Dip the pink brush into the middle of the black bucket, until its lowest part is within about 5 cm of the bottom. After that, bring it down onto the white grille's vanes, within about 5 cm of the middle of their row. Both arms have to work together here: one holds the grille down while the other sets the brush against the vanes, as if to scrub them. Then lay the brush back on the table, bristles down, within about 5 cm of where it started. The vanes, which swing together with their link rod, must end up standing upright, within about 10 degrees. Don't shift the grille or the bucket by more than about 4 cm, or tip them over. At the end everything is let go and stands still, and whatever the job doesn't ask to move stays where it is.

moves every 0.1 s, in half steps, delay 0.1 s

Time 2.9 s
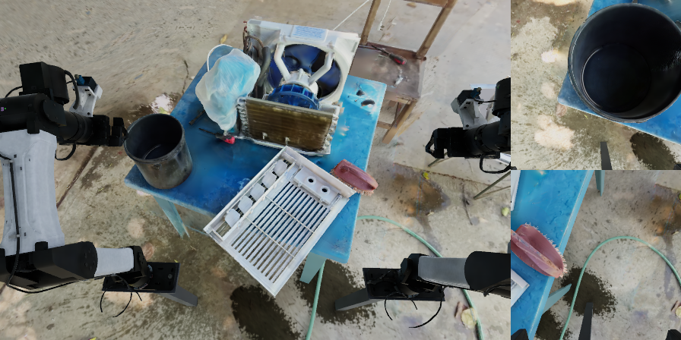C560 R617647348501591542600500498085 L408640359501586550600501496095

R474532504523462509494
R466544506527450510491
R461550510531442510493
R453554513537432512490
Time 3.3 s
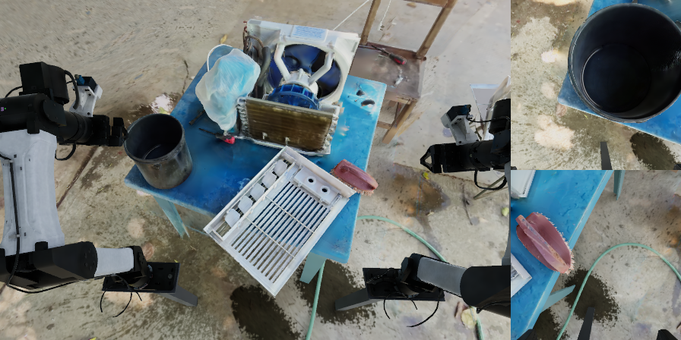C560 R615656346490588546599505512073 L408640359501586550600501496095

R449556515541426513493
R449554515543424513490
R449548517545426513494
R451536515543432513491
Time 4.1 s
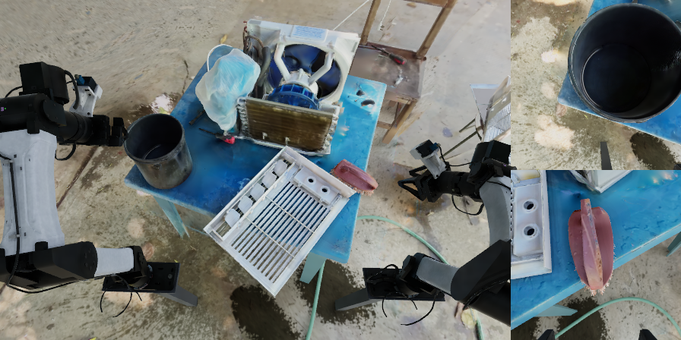C560 R605678345452573549576506565053 L408640359501586550600501496095

R476500503519476509500
R480494501515484509500
R484492499509490509500
R486492499505492510500
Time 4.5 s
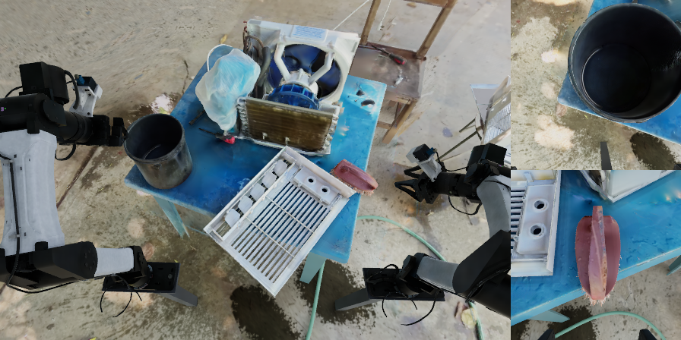C560 R604680346447569549569501573053 L408640359501586550600501496095

R486492497503494510500
R486492497503496510500
R486490497503496510500
R488492497500498508500
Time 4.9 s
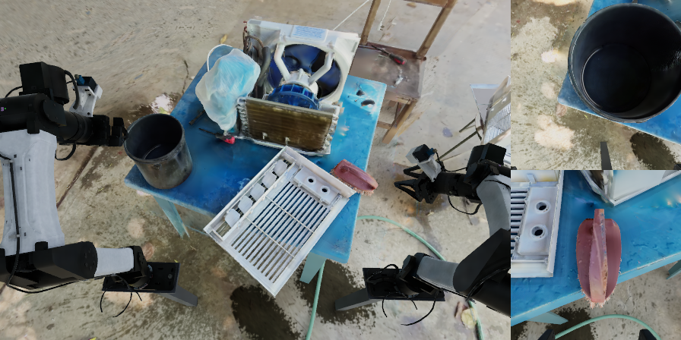C560 R603679346445568549567501574053 L408640359501586550600501496095

R492496497500498506500
R496498496
R496500496
R498502496
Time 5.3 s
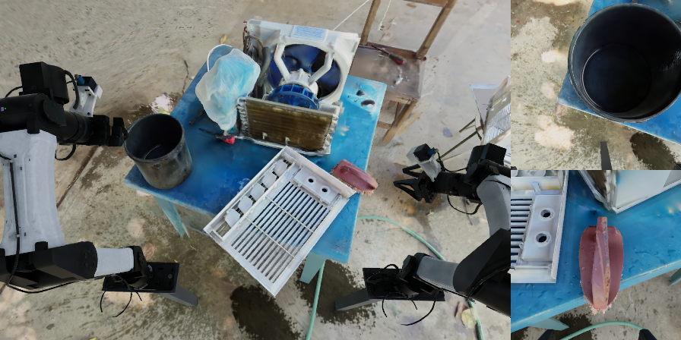C560 R602678347443565550567501575053 L408640359501586550600501496095

hold
hold
hold
hold
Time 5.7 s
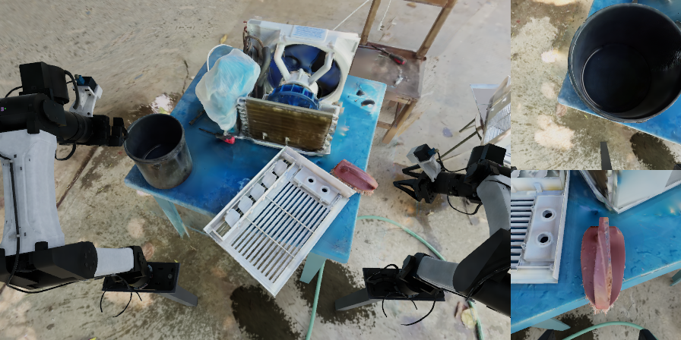C560 R602678346443565549567502575053 L408640359501586550600501496095

R498508502
R496514506
R491530517
R488544527502504498500
R481566541502506498500
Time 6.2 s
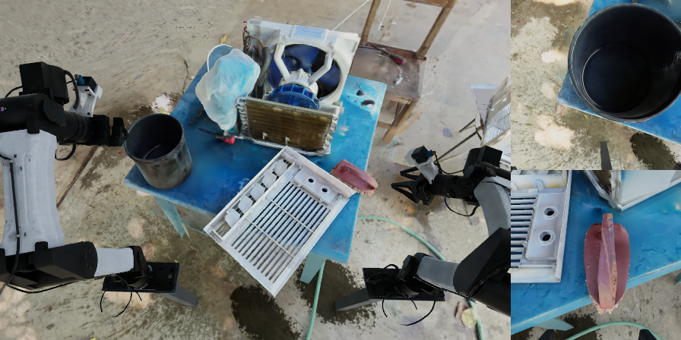C560 R601682346442565548566504575053 L408640359501586550600501496095

R481578553504510496500
R484578563506510494500
R488572571507512492500
R493556575511512489500
